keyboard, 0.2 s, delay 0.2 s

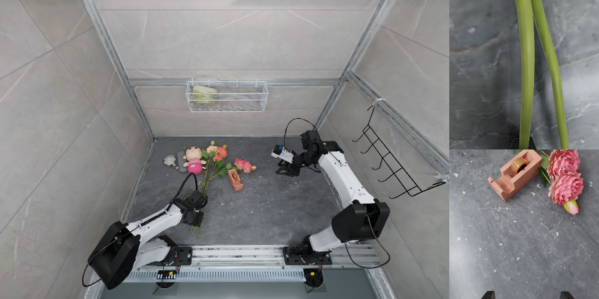R 260 659 444, -54 81 22, 38 1 93, 46. L -149 875 280, 3 99 16, 97 1 -26, 4. Camera 889, 0 76 65, 100 0 0

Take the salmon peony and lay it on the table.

R> a14 r3 s13 q3 l1 x1 L> d1 r22 w2 e2 x4
